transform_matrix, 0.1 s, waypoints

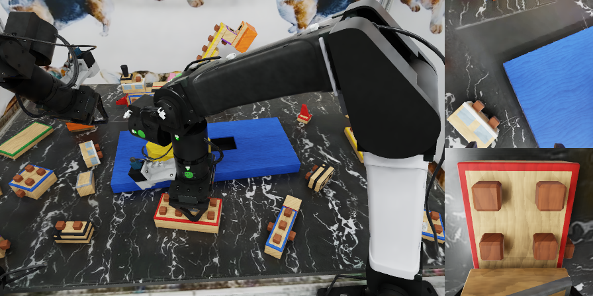R 188 -5 53, -1 -1 -100, 98 -17 -1, 63. L 367 218 139, 52 -25 -82, -33 -94 8, 51. Camera -158 -35 505, 74 -4 -67, -6 -100 0
right matrix: 0.174 0.985 -0.007 0.188 0.985 -0.174 -0.009 -0.005 -0.010 -0.006 -1.000 0.053; gripper: 0.063
left matrix: 0.789 -0.332 0.517 0.367 -0.229 -0.940 -0.254 0.218 0.570 0.083 -0.818 0.139; gripper: 0.051

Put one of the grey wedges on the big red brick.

right matrix: 0.173 0.984 -0.040 0.182 0.983 -0.175 -0.062 -0.015 -0.068 -0.028 -0.997 0.030; gripper: 0.023
left matrix: 0.789 -0.332 0.516 0.366 -0.228 -0.940 -0.255 0.218 0.570 0.083 -0.818 0.139; gripper: 0.052
